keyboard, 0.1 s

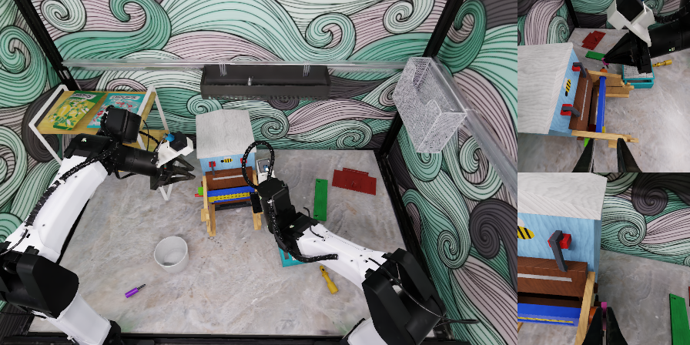R 13 658 522, -18 33 93, 97 -8 22, 4. L -177 567 481, 78 59 23, 20 12 -97, 21. Camera 885, 0 76 65, 100 0 0

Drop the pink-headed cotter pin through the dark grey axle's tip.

R> f3 x4 L> x1
